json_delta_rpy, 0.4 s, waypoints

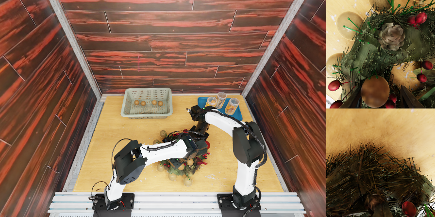R 296 -125 67, -18 16 -97, -61 -79 -2, 0. L 188 -1 90, 25 20 -95, 69 -73 2, 56. Camera -126 55 892, 64 1 -77, 0 -100 -1

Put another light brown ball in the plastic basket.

{"right": {"position": {"x": 1.0, "y": -4.4, "z": -29.7}, "rotation": {"roll": -2.0, "pitch": 0.5, "yaw": 0.5}, "grip": 0.01}, "left": {"position": {"x": -3.4, "y": 5.7, "z": -6.3}, "rotation": {"roll": 2.0, "pitch": 0.5, "yaw": 0.5}, "grip": 0.60}}
